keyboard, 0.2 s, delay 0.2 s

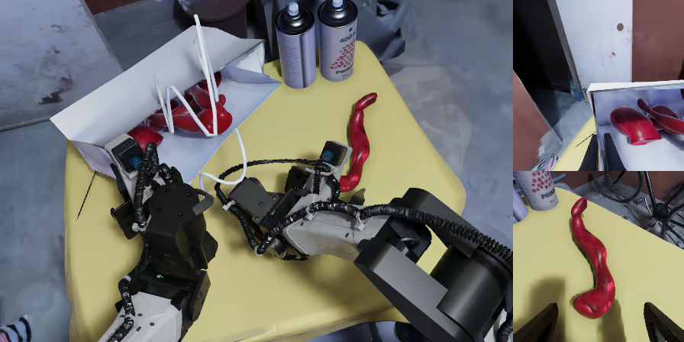R 35 807 367, 47 54 70, 85 -4 -53, 81. L -277 639 332, -67 10 73, 74 16 65, 6. Camera 861, -11 89 44, 99 12 0

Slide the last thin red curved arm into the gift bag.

R> d4 f10 w4 x1 L> x6
